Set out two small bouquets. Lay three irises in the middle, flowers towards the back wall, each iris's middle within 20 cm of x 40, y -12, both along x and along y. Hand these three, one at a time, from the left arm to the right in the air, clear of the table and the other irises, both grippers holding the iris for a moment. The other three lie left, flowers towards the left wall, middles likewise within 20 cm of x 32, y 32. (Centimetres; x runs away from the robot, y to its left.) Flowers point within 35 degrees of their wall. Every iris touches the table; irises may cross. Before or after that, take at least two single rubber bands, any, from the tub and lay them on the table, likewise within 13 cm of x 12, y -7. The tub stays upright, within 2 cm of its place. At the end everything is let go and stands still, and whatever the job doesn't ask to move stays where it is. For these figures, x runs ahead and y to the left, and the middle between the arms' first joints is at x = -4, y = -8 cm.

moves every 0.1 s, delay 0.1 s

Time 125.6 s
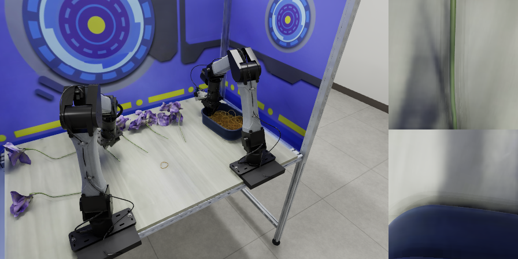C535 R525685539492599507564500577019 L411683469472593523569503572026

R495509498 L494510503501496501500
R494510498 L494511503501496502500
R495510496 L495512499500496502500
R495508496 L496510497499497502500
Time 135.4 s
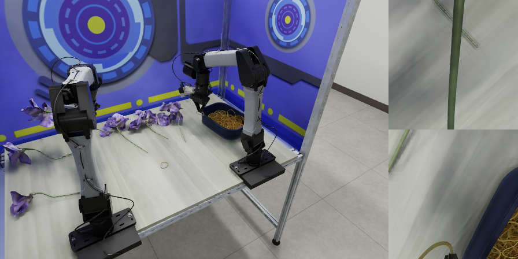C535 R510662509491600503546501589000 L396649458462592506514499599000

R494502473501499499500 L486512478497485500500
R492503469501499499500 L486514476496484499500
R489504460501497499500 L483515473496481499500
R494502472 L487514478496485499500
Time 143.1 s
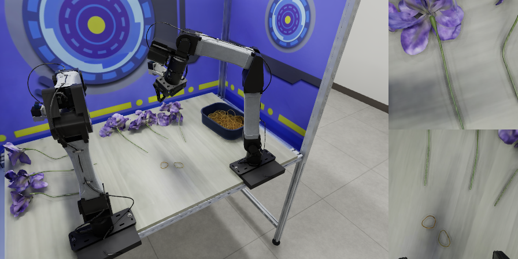C535 R476620471464589529563500578060 L384645441450586488476499597059

R496493517506511503500 L497470500497516506500
R500500513505508500500 L499482500497511504500
R500502512504506500500 L500486501497509503500
R500502511504506500500 L500484501499507503500
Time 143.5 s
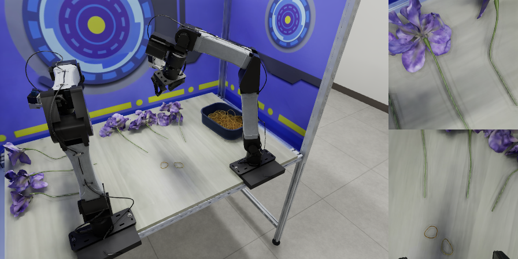C535 R475617473464587534568500573060 L383637440445583493489501599059

R500502510504505499500 L500483501500507503500
R500502510504505499500 L501485500500505503500
R500502510503505500500 L501488500500504502500
R500502510503505499500 L501491501500503502500
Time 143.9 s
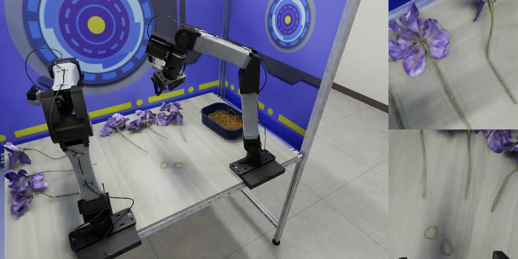C535 R475617473464587534568500573060 L382634440444582495494502600059

R500502510503505499500 L501492501501503501500
R500502510503505500500 L501492501
R500502510503505500500 L501493501
R500502510503504500500 L501493500
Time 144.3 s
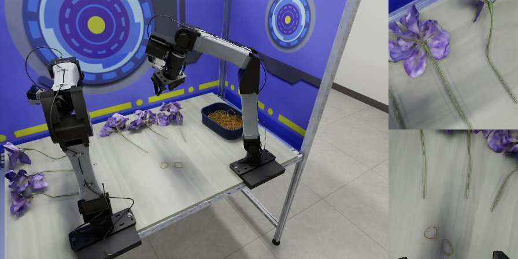C535 R475617473464587534569500573060 L382634440443582495495503600059

R500502510503504499500 L501493500
R500502510503504499500 L501493500
R500502509504504500500 L502493500
R500502509504504500500 L502493500
R500503509503504499500 L501494500
R500503509503504499500 L501495501
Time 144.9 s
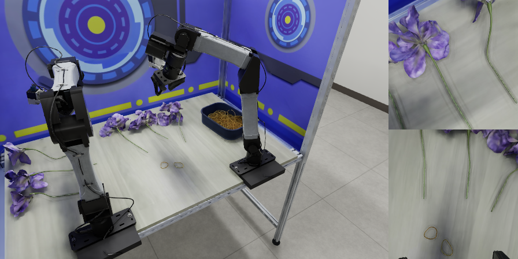C535 R475617473464587534569500573060 L382633440443582495495502600059

R500502509503504499500 L501495501
R500502509503504499500 L501495500
R500502509503504500500 L501495501
R500503509503504499500 L501496501
R500503509503504499500 L501496501
R500503509503504499500 L501496501
R500503509503504499500 L501496500
R500503509503504499500 L501496500
R500503509503504499500 L501496500
R500503509503504499500 L501496500
R500503508503504500500 L501496500
R500502506503503500500 L501496501
R500502504 L501497501
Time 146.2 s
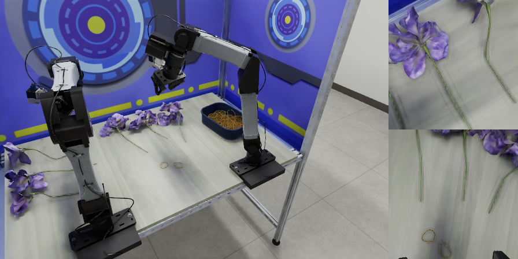C535 R475617475465586536570499571060 L382633440443582496496502600059

R501503503
R500503502
R500504501
R500503501
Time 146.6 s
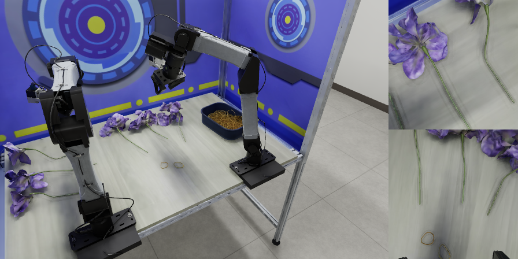C535 R475616475465586538571498571060 L382632440443582497496501600059

R500504501
R500504501
R500504501
R501504501
R501504501
R501503501
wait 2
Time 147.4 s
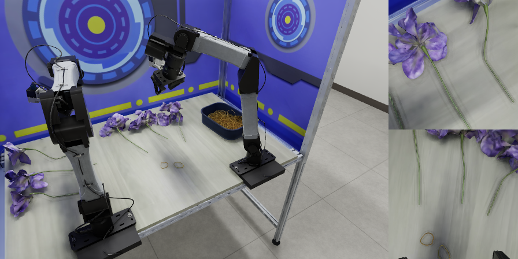C535 R475617476465586538571498570060 L382632440443582497496501600059

hold
hold
hold
hold
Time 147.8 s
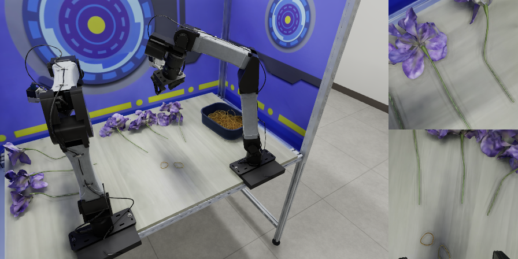C535 R475617476465586538571498570060 L382632440443582497496501600059

done
